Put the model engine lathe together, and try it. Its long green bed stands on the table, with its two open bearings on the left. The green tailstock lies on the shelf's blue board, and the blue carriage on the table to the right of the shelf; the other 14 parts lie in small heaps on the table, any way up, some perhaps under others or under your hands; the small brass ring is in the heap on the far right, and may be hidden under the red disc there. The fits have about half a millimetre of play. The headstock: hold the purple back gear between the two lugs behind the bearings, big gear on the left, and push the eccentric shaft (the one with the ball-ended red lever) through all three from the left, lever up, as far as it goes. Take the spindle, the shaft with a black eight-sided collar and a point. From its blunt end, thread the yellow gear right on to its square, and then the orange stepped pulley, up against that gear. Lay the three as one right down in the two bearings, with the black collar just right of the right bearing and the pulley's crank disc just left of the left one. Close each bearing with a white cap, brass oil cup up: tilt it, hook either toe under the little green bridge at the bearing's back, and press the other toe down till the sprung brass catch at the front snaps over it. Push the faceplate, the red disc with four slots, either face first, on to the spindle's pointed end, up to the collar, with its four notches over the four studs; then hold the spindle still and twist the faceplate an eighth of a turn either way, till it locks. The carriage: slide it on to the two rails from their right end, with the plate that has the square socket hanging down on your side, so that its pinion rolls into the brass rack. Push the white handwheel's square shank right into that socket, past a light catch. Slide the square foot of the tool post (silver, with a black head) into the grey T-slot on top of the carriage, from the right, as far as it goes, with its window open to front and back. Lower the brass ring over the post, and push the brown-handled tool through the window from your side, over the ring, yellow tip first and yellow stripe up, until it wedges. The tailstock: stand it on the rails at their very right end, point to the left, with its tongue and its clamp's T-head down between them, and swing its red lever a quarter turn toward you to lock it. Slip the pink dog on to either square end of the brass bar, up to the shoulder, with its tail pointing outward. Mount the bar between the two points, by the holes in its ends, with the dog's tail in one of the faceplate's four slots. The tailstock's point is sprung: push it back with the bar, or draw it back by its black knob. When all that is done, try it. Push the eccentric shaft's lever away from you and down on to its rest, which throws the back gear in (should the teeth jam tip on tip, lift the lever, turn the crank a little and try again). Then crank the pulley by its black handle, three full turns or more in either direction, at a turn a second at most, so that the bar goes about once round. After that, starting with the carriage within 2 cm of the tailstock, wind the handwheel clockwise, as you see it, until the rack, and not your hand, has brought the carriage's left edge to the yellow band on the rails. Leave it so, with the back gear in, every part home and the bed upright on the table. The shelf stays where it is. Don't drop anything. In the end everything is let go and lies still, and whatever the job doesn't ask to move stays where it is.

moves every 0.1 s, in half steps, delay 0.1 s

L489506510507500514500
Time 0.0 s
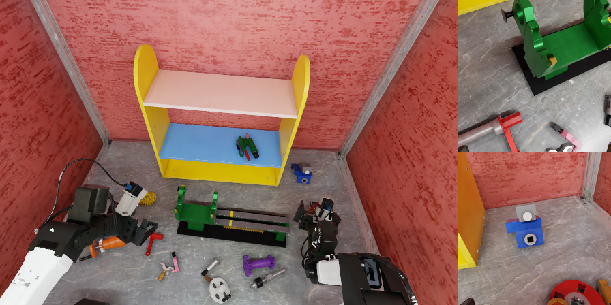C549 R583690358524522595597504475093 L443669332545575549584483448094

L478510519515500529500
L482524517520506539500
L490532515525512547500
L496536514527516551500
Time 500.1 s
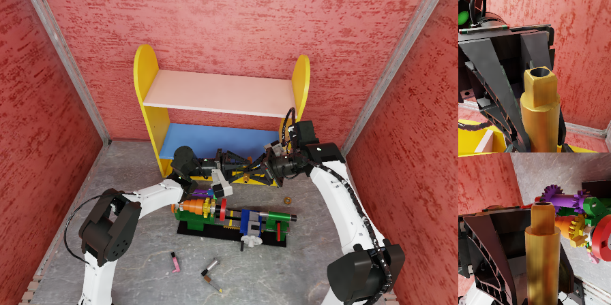C549 R516643356418555517550583476018 L522641361598485492514597482032

L503504514497494501500
L500506514497494501500
L500504512497494501500
L500504512497494501500
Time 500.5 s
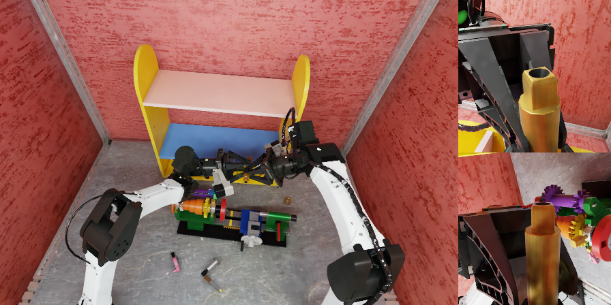C549 R516643356418555517550583476018 L522641361598484492514597482032

L500504512497494501500
L499502509
L500502504
hold
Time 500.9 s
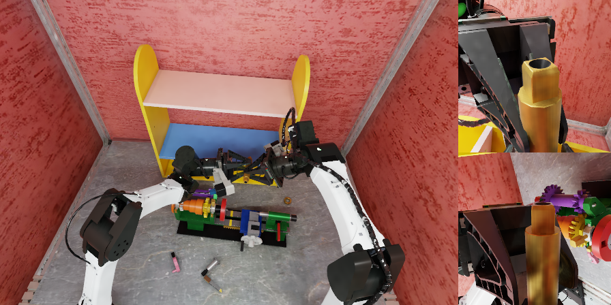C549 R516643356418555517550583476018 L522642363599485495514597481032

hold
L498500499500500500468
L498500499500500500468
L498498499500500500483
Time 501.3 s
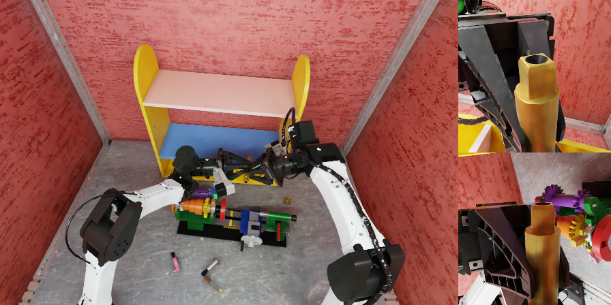C549 R516643356418554517550583476018 L522642363599485495514597481018

L498498499500500500483
L498498499500500500483
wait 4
R500500500501500498514
R500500500500500500511
R500500500500500500510
hold
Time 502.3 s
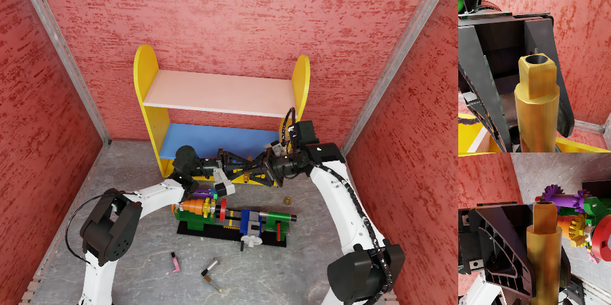C549 R516643356418554517550583476029 L522642363599485495514597480018

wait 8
L498496499
hold
L499496497
L499496497
L499496497
L498494499
L498496499
L491494511491494499490
